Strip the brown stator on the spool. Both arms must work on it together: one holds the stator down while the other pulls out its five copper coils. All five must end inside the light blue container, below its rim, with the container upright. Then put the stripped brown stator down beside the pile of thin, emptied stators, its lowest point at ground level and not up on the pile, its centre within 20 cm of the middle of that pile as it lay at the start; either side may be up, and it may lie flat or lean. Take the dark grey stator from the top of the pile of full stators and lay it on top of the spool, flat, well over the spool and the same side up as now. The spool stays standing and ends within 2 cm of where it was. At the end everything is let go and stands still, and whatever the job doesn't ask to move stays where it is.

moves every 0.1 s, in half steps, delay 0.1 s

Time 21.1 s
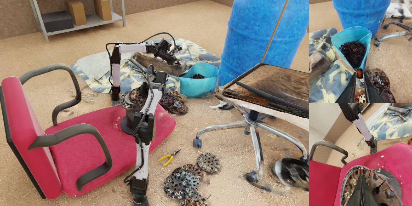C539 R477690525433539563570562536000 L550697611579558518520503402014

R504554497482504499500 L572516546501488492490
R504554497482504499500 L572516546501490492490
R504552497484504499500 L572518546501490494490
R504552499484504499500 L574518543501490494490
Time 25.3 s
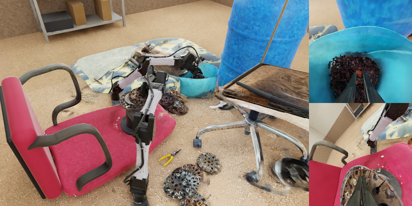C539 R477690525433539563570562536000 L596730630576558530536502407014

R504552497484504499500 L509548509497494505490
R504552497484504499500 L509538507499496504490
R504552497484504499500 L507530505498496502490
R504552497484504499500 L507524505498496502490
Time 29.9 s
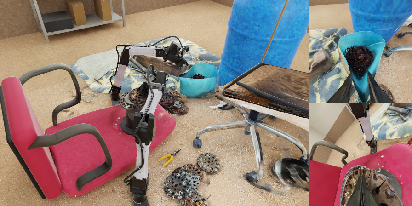C539 R477690525433539563570562536000 L562701618575555536542503409030

R504552497484504499500 L409474460498502502500
R504552497484504499500 L432472468
R504554497484504499500 L431468472
R504554497484504499500 L422478470500502500500
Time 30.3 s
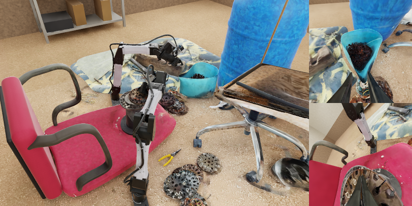C539 R477690525433539563570562536000 L552697614575556536542502409030

R504554497482504499500 L409480462
R504554497482504499500 L433476470
R504552497484504499500 L431476472500502498500
R504552499484504499500 L423486472501502504500
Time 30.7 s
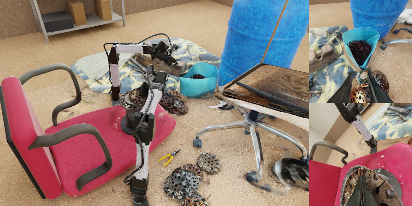C539 R477690525433539563570562536000 L541694610575556535541503409030

R504552499484504499500 L411488463501504504500
R504552497484504499500 L435482474
R504552497484504499500 L433482474500504498500
R504552497484504499500 L425490471500504502500
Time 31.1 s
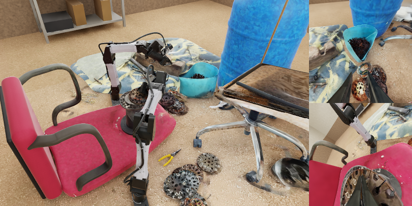C539 R477690525433539563570562536000 L531691605575557534539503408030

R504552497484504499500 L413492461501506504500
R504552497484504499500 L435486474
R504554497484504499500 L435486476500504498500
R504554497482504499500 L429494473500506502500
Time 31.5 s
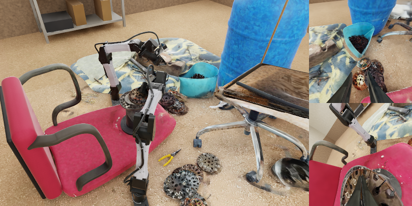C539 R477690525433539563570562536000 L520689600575559531536504407030

R504554497482504499500 L415492463500510502500
R504552497484504499500 L437490475498506500500
R504552499484504499500 L437492475498506498500
R504552499484504499500 L433496470500510502500
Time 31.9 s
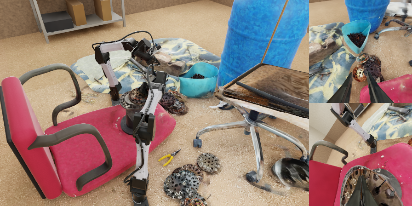C539 R477690525433539563570562536000 L510687595575560528531505405030

R504552497484504499500 L421490460500514500500
R504552497484504499500 L442488477500508498500
R504552497484504499500 L444486476497510496500
R504552497484504499500 L437486469500514498500
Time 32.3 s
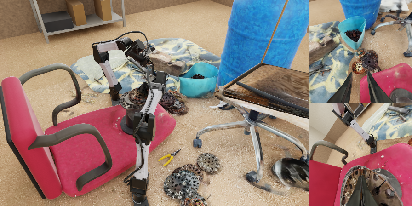C539 R477690525433539563570562536000 L500686588575562522524506403030

R504552497484504499500 L425478459497518496500
R504554497484504499500 L446474476495510493500
R504554497484504499500 L450474475495512493500
R504554497482504499500 L442480466497518494500
